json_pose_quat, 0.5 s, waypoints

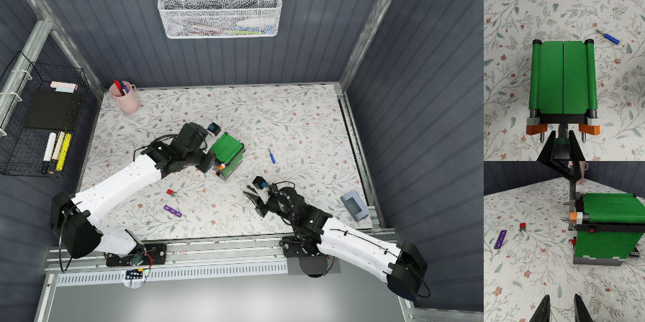R 169 -91 130, 58 73 -35, 78 -62 0, 23. L 283 31 187, 46 -40 -80, -66 -75 -1, 12. Camera -146 -48 965, 46 -3 -89, -5 -100 0
{"right": {"position": [0.169, -0.091, 0.130], "rotation": [0.248, -0.740, -0.359, -0.512], "gripper": 0.023}, "left": {"position": [0.283, 0.031, 0.187], "rotation": [0.110, 0.886, -0.336, 0.301], "gripper": 0.012}}

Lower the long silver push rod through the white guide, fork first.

{"right": {"gripper": 0.024}, "left": {"position": [0.284, 0.033, 0.176], "rotation": [0.109, 0.885, -0.337, 0.302], "gripper": 0.011}}
